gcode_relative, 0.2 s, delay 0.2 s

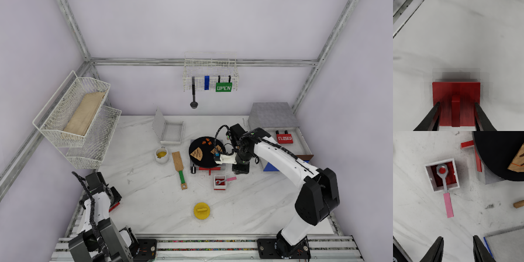R 285 -137 146, 8 3 -100, 98 -20 7, 37. L 179 434 32, 24 24 -94, 71 -71 0, 37. Camera -126 54 890, 65 -1 -76, 0 -100 1

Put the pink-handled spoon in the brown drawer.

T1 G91 G1 X0.1 Y5.7 Z-3.9 A-0.4 B0.4 C1.0 S38.2
T2 G91 G1 X0.0 Y0.0 Z0.0 A0.0 B0.0 C0.0 S36.5
